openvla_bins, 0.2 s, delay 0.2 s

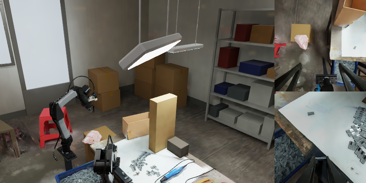R -164 537 1549, 12 47 88, 99 1 -14, 27. L -417 160 1845, 34 73 60, 65 27 -71, 93. Camera 1089, 0 -94 -35

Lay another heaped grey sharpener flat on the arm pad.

128 133 119 140 152 131 64 128 128 128 128 128 128 255
